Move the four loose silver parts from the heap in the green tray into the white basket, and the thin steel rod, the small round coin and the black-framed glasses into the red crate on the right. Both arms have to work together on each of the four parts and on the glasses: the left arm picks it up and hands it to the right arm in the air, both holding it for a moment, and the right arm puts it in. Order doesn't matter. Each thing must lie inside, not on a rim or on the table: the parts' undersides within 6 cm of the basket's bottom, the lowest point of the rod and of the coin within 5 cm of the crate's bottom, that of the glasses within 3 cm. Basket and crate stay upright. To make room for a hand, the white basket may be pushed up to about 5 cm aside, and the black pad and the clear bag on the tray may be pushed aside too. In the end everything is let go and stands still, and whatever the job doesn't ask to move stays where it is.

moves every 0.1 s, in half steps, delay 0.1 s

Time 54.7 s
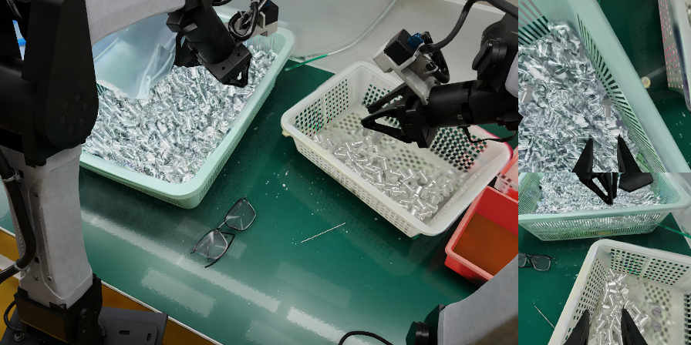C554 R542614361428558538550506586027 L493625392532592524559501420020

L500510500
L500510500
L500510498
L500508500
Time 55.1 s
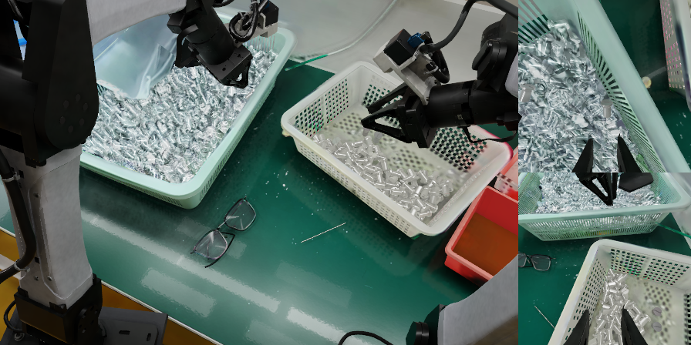C554 R542614361428558538550506586027 L493625392531592525560501420020

L500508500
L500506500
hold
hold
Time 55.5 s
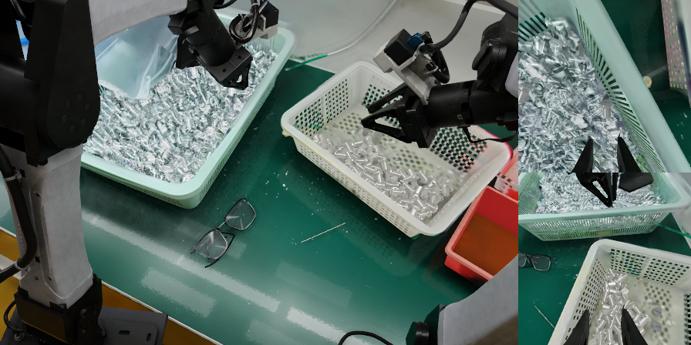C554 R542614361428558538550506586027 L493626392531592524560501420020

hold
L502512501498502500500
L505520503
L507524503496504501500
L506518501
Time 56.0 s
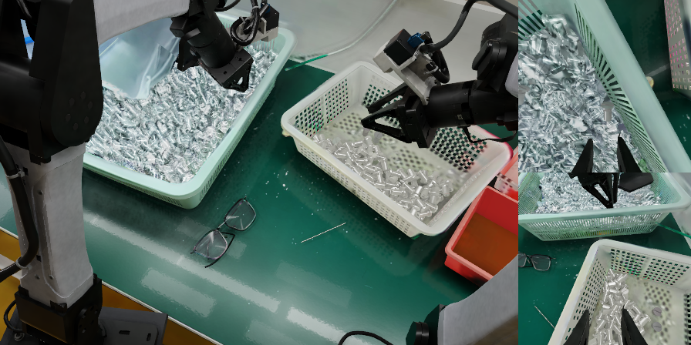C554 R542614361428558538550506586027 L493629392531592523560500420020

L506512501
L507510503
L507510504500504500500
L506516501
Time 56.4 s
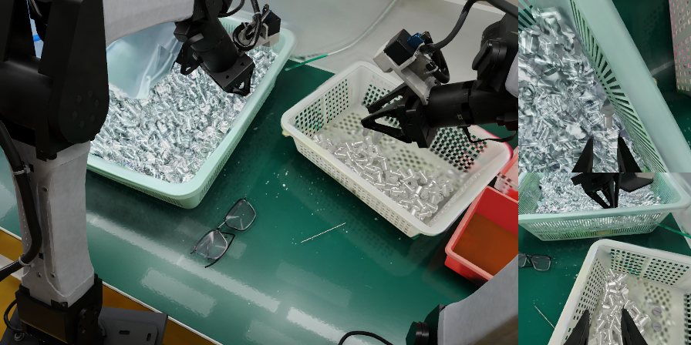C554 R542614361428558538550506586027 L494631393530593522560500420020

L506514501
L504502501
L504498501
hold
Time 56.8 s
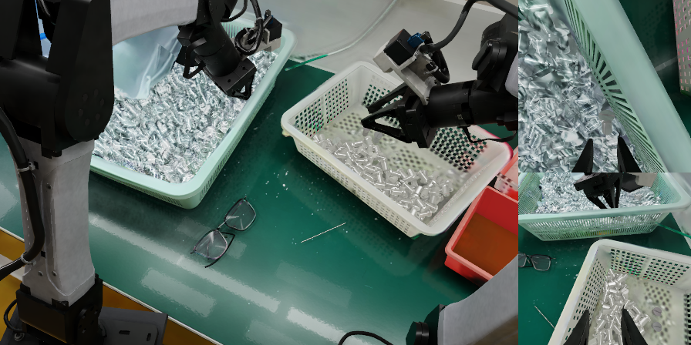C554 R542614361428558538550506586027 L494634393530593521559499420020

hold
hold
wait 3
L502506500
L502514500
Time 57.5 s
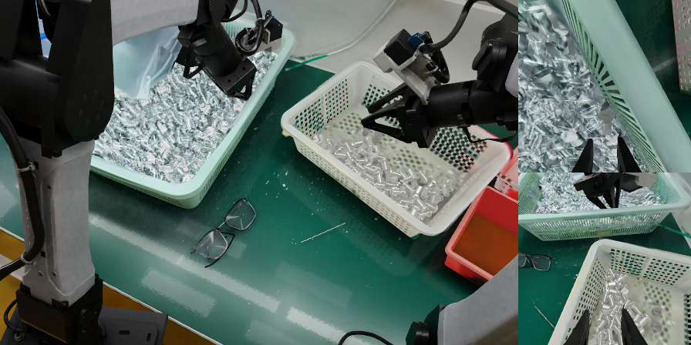C554 R542614361428558538550506586027 L494634393530593521559499419020

L499518496
L498522492
L499522494
L499518494
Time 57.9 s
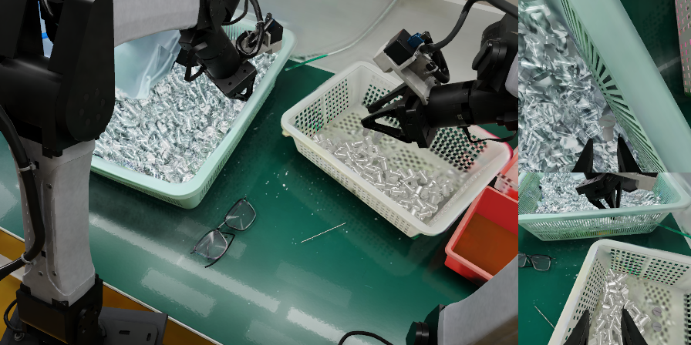C554 R542614361428558538550506586027 L495635393531593522558500419020

L499520494
L499520494
L499518494
L499516494
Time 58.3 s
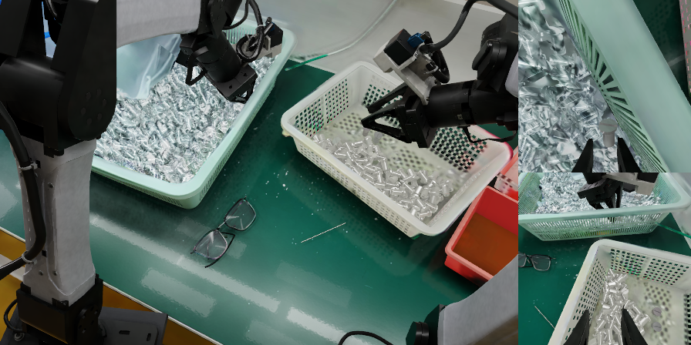C554 R542614361428558538550506586027 L495637393531593522558500419020

L498516492
L499516494
L498516492
L499516494
L498516492
L498516492
L498516492
L499516494
L499516494
L498516492
L498516492
L498516492
L498516492494500501495
L498516492494500501495
L498516492494500499492
L500514492494500499493
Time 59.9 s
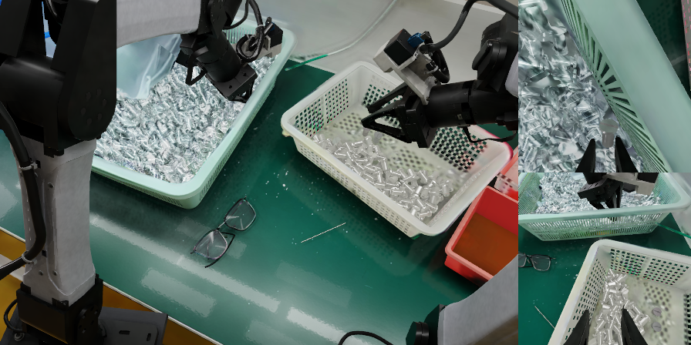C554 R542614361428558538550506586027 L494637394530593523559501419014

L500514490494500499495
L500514490494500499495
L500514490494500499495
L500514490494500499495
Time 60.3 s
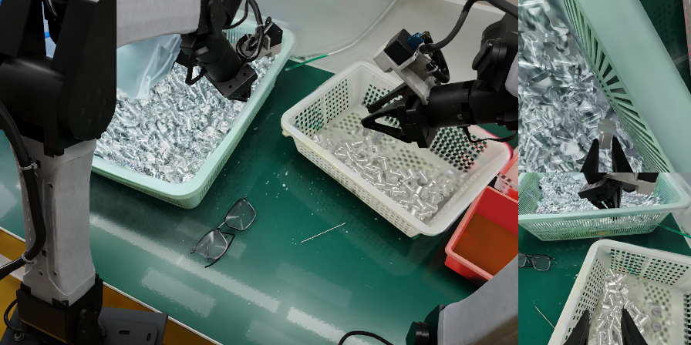C554 R542614361428558538550506586027 L494637394530592523559501419010

R497496497500500502500 L494494485493502497506
R492492494503498503500 L487474480493506496500
R487486489503496505500 L481446480495516489500
R480482484504496507500 L477416479497526480500
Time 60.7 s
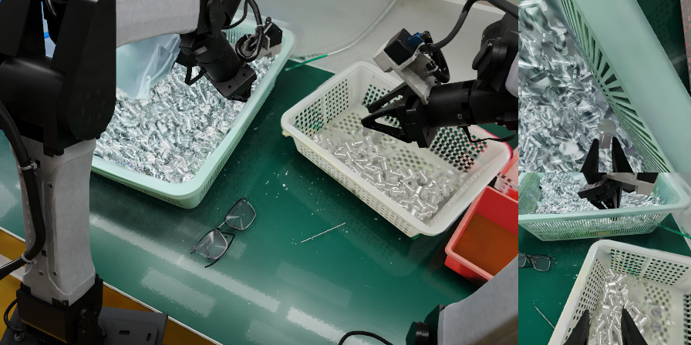C554 R542613361428558538550506586027 L494637393531593521557499418010

R482484484504496507500 L479408490506524480500
R477484479502494510500 L482382510517526476500
R473486473501494512500 L484356518524528470500
R476494475499494513500 L490360529529522473500
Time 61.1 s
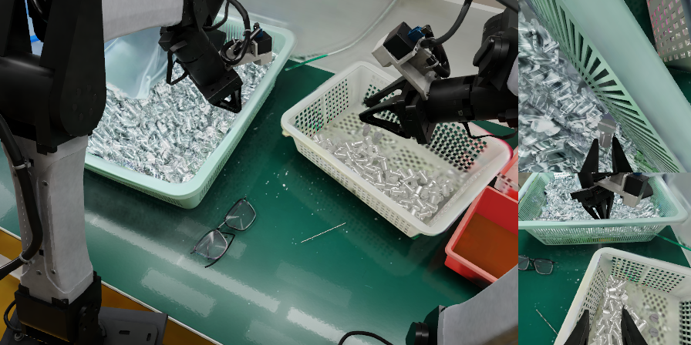C554 R540609360426555539548502588027 L490635385540592504546484413010

R480498476498496511500 L493366532533518476500
R475494471499496515500 L492362518531522474500
R465486463500492516500 L484348510528528471500
R469486466499494515500 L484356518531524472500
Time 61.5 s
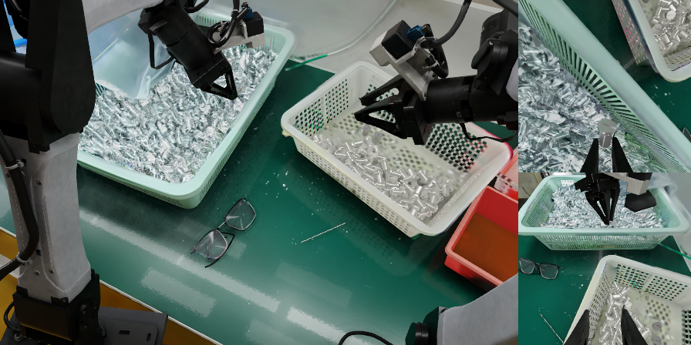C554 R537607358424552539546500589027 L489626385550587500535480408010

R468484466500492516500 L501370506536528469500
R462484462498492519500 L516390480531534466500
R458480461501490520500 L529404456529538465500
R457476459501490520500 L539414446528538463500
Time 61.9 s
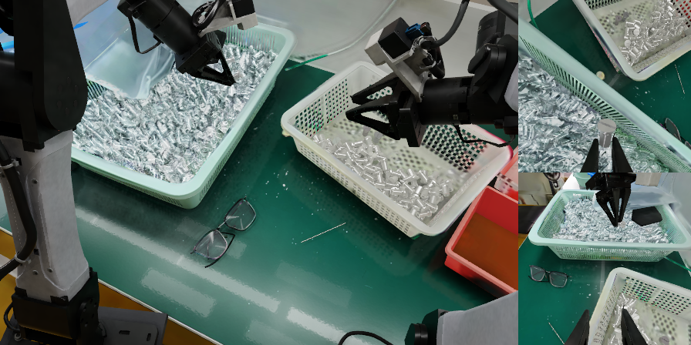C554 R533602354420546538542499591027 L490616383561579495518480404010

R469486466498494517500 L530428454526528469500
R471494472495494515500 L536438451524528470500
R468500477495494515500 L546442442523532468500
R472506478493496514500 L540442450522528472500
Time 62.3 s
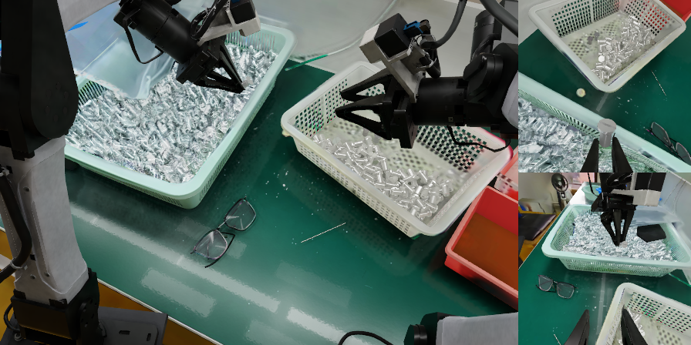C554 R528597351416539537539495592027 L495614374571569488501481402010

R473512482489498513500 L542440449524530470500
R473516488488498511500 L542440449524528470500
R475520489486498509500 L536442453524526472500
R481524488485500508500 L533444457523524474500
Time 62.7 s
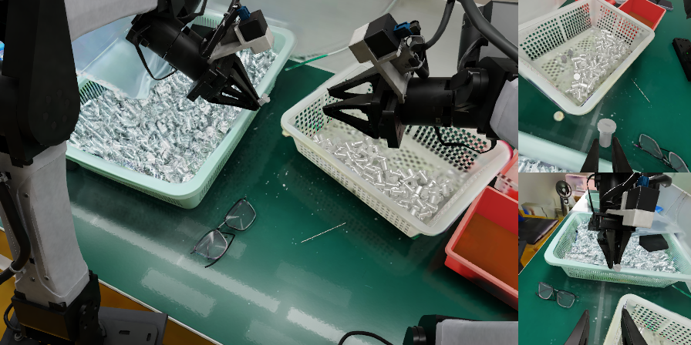C554 R524596351414535536537494593027 L501614365576561478485483403010

R485524489485500506500 L527444465523520476500
R488524491487500505500 L525446467521518477500
R490524492488502503500 L522446472522516479500
R492526492488502503500 L518446479522512480500
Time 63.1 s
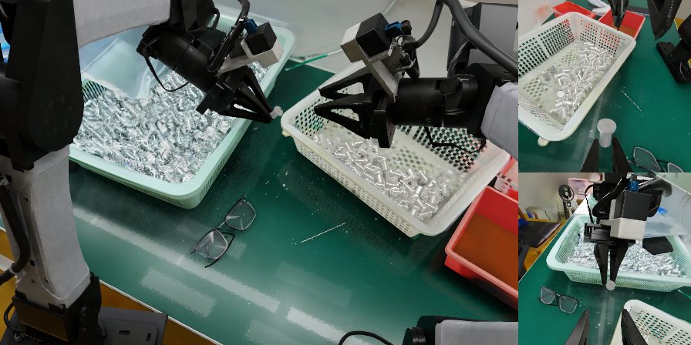C554 R521596351413534535536495593027 L506614359579554470473486405010

R496526491488502503500 L511446487521508485500
R498526492488502501500 L509448488519506485500
R496526493490502500500 L509450488517508486500
R494526493490502500500 L511450485517508486500
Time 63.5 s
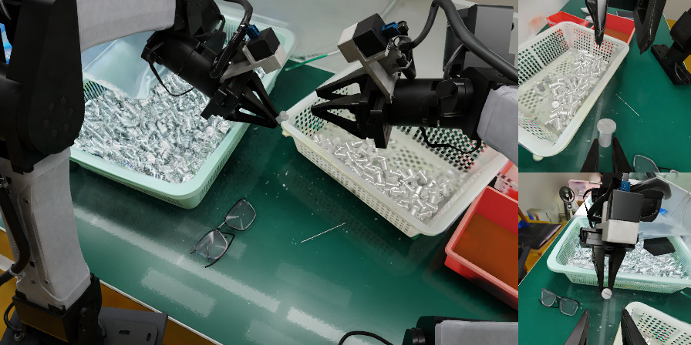C554 R520596351412533535536497593027 L508613356580551468469490406010

R495528495490502500500 L513452485517508486500
R497528495490502500500 L509454486516506488500
R501528494490502500500 L506454490516504490500
R501530494487504499500 L503452497516502490500
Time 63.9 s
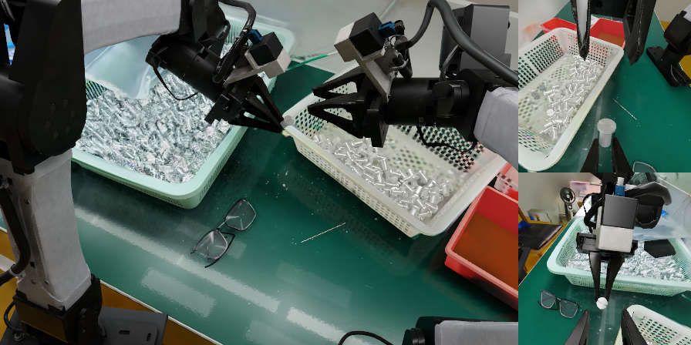C554 R519596351412533535535496593027 L509613354580549465465491407010

R503530493487504499500 L502452500517502492500
R502530491489504498500 L500452500517502492500
R501522496492502500500 L500452502517502492500
R501512498 L500456502515500492500
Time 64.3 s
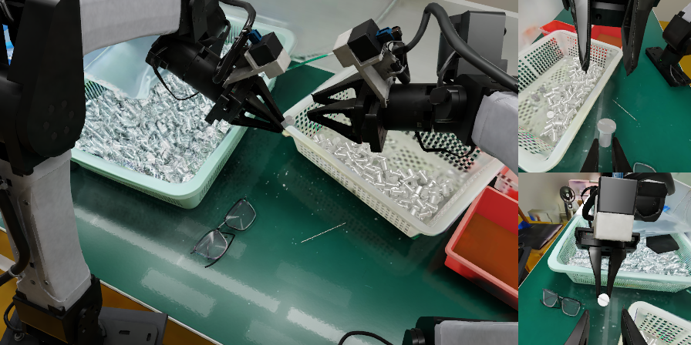C554 R519599351412534534536499593027 L510612353581548466464493407010

R500504500 L501468504511500495500
R500504500 L501482504
R500504500 L501492506
L501494506
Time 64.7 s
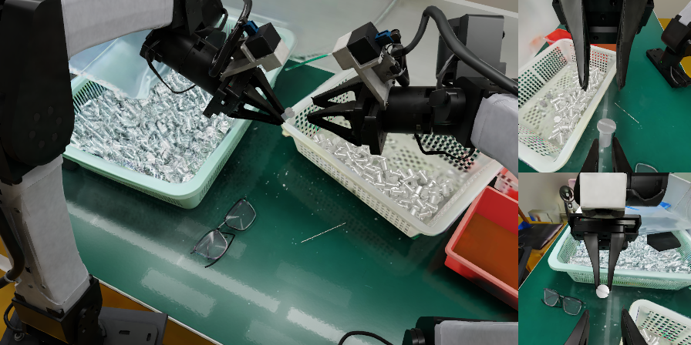C554 R519599350413534534537501593027 L510608353582548468464499407010

L501496504
hold
hold
hold
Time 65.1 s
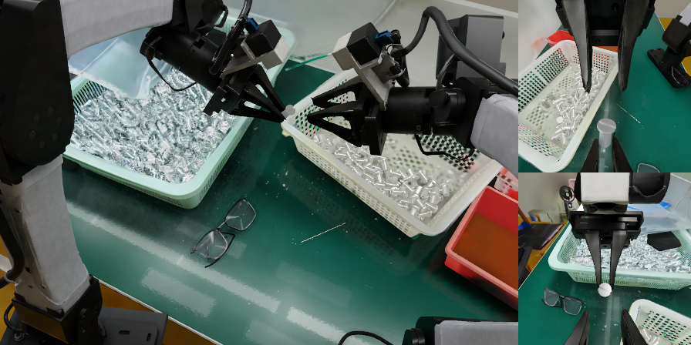C554 R519599350413535534537501593027 L510607354582548468464500407010

R489504505
R479504507
R473506506
R479508505494502499500
R485510506494504499500
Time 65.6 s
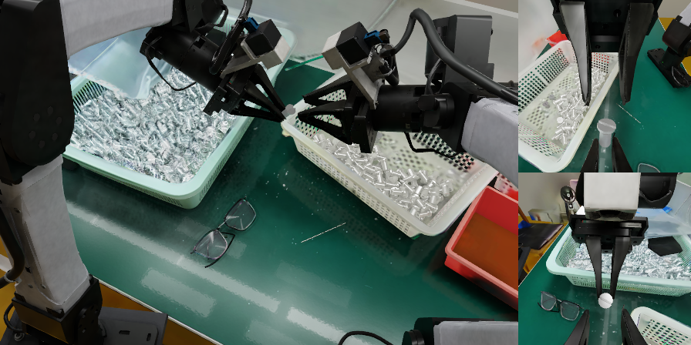C554 R516599351412534534535498594027 L510607354582548468464500407010

R487510507496504499500
R487510507
R485510508
R487508507
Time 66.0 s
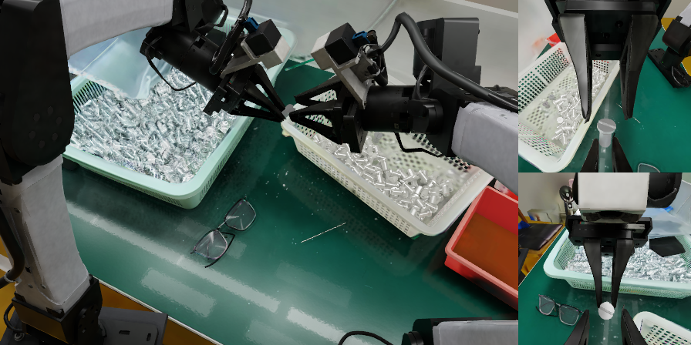C554 R513600352412534534536499593027 L510607354582548468464500407010

R493506504
R499504502
hold
hold
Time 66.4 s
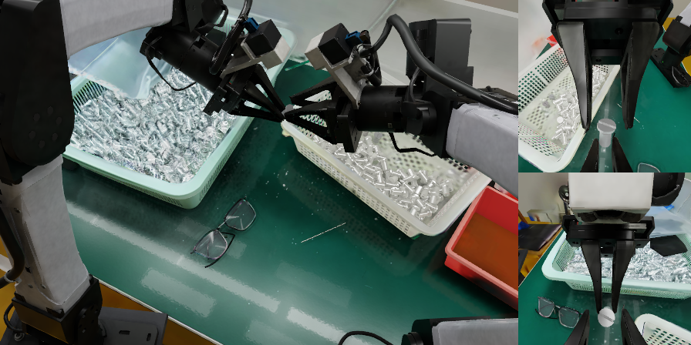C554 R512601353413534534536500593027 L510607354582548468464500407010

hold
R497506503
R495510505
R497510503
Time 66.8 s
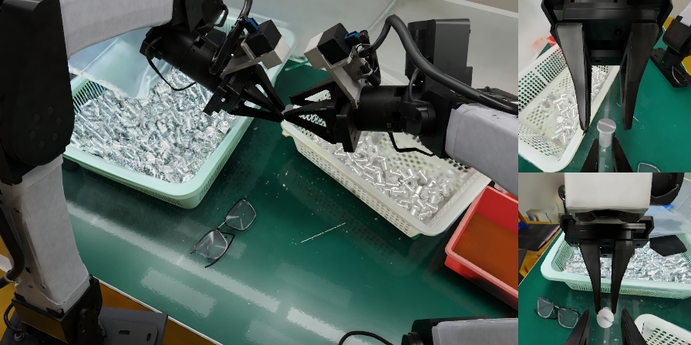C554 R512601353413534535537500593027 L510607354582548468464500407010

R500506500
R500500500498500500495
R500500500500500500495
R500500500500500500492
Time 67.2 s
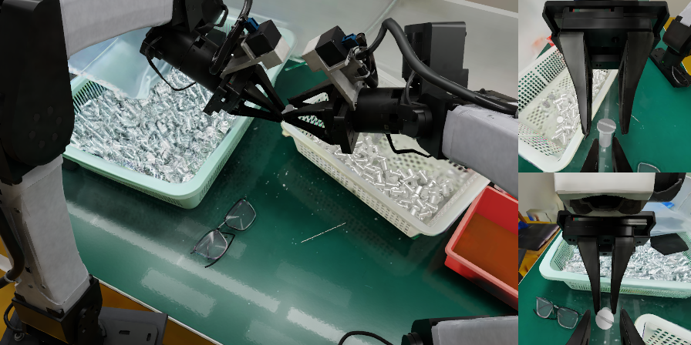C554 R511603354413535534537500593024 L510607354582548468464500407010

R500500500500500500492
R500498500500500500492
R500498500500500500493
R500498500500500500493
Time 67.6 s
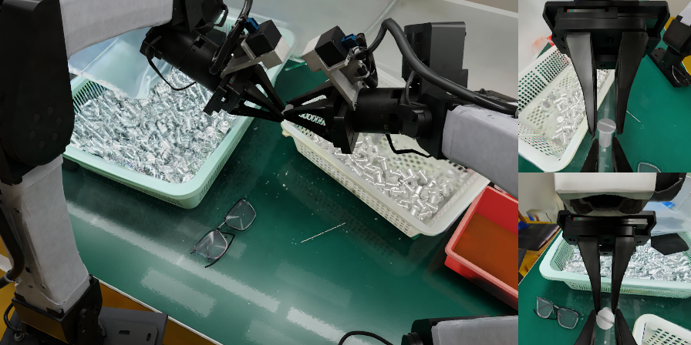C554 R511603354413535534537501593015 L510607354582548468464500407010

R500498500500500500495
R500498500500500500495
R500500500500500500506
hold
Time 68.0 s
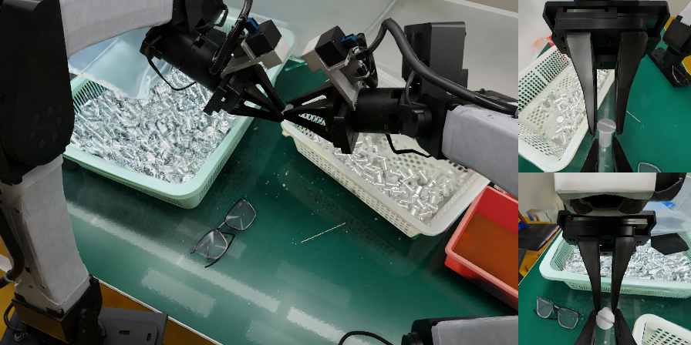C554 R511603354413535534537501593015 L510607354582548468464500407010

hold
hold
L500500500500500500516
L500500500500500500516
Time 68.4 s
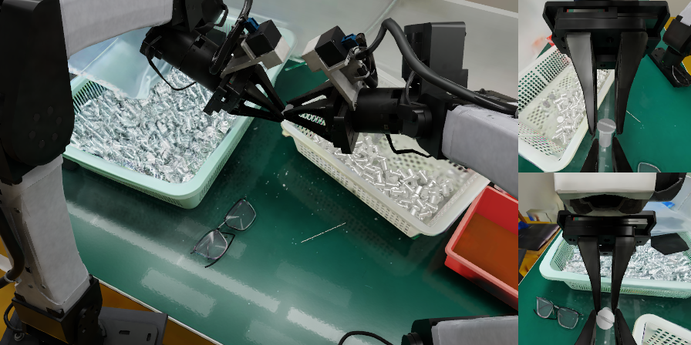C554 R511603354413535534537501593015 L510607354582548468464500407013

L500500500498500500509
hold
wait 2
R519492494 L485492508
R538486485 L469484516
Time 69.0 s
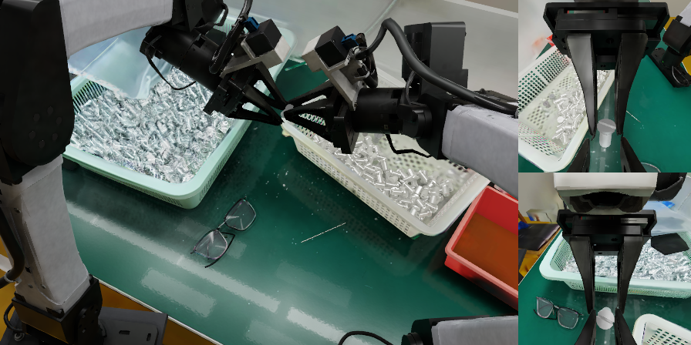C554 R511603353413536534537502593015 L509607353582548468464499407025

R561484496503502495500 L466492539508494506500
R574476509512502491500 L465512562511486514500
R562472518521498491500 L470524556508486517500
R560490529518498488500 L474530557503482522500
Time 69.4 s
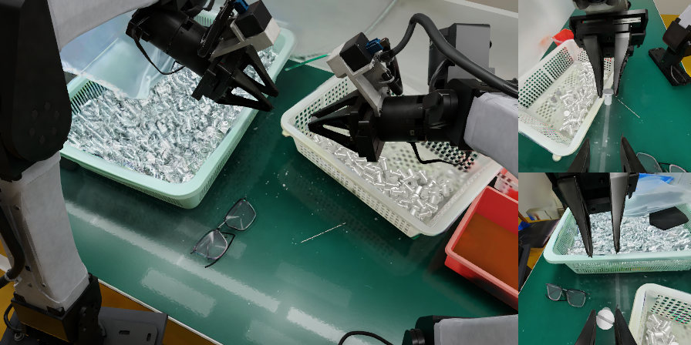C554 R521606351416543534542511590015 L506602357581551471466501406025

R562508535510500483500 L475534561502480526500
R570516543510504479500 L474536566503476530500
R551508535512502483500 L477534551499482523500
R553512535510504481500 L475536551500480525500
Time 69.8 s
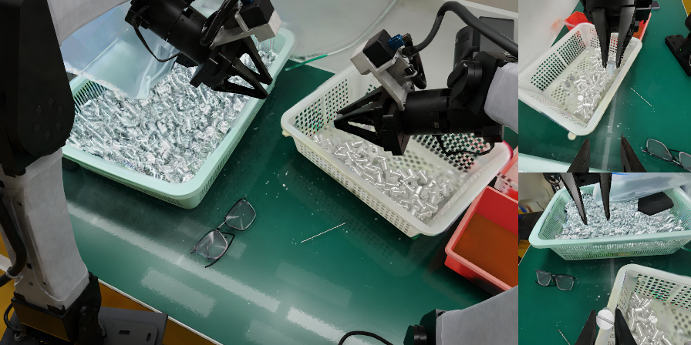C554 R531609355420549535545511589015 L504604364578560480473502404025

R562518537505506478500 L472536558500478525500
R576526544500508475500 L471536568502474528500
R557518534504506481500 L473532553501480522500
R559518533503506479500 L473534553500478525500
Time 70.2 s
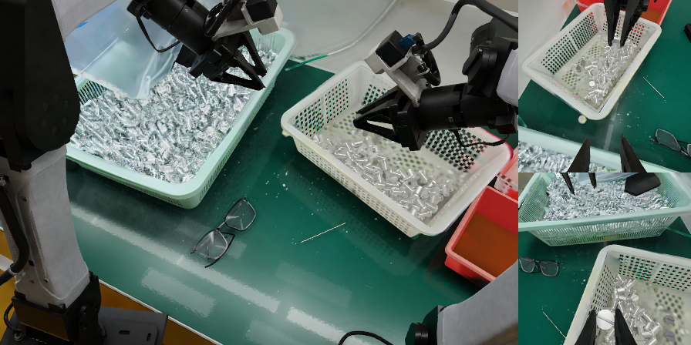C554 R539614360426557536550510586015 L502606371573568487481502402025

R566522536501506479500 L473536560502478526500
R580530543496510476500 L471536568502474528500
R559522531500506482500 L473534551501480522500
R556522530499506480500 L473534553502478524500
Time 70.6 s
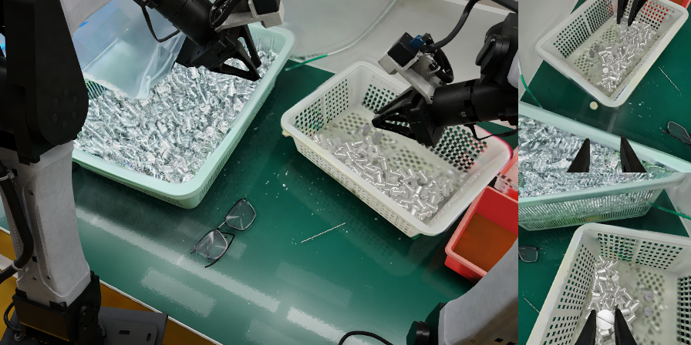C554 R549620364434565537555508583015 L500607378566575495490503401025

R563526534499508480500 L471534560504478526500
R575536540495510479500 L471536568504474528500
R567554534496508482500 L470540573503472532500
R554564529499504486500 L468542575504470534500
